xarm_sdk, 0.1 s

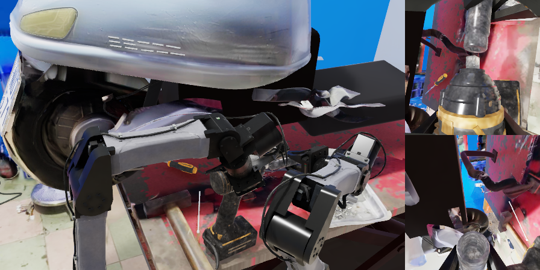R 278 -249 220, 77 59 -24, -26 -4 -96, 32. L 221 -124 230, 62 -21 -75, -76 -38 -53, 66. Camera -580 11 884, 83 -4 -56, -5 -100 0
right.set_servo_cartesian([278.4, -248.6, 219.8, -103.8, 7.1, -54.0])
right.set_gripper_position(292)
left.set_servo_cartesian([220.8, -123.7, 229.9, -145.0, -23.6, -79.1])
left.set_gripper_position(608)

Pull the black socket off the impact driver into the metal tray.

right.set_servo_cartesian([289.4, -276.7, 227.0, -104.2, 1.8, -56.6])
right.set_gripper_position(0)
left.set_servo_cartesian([211.7, -97.6, 226.1, -145.8, -19.9, -78.3])
left.set_gripper_position(231)
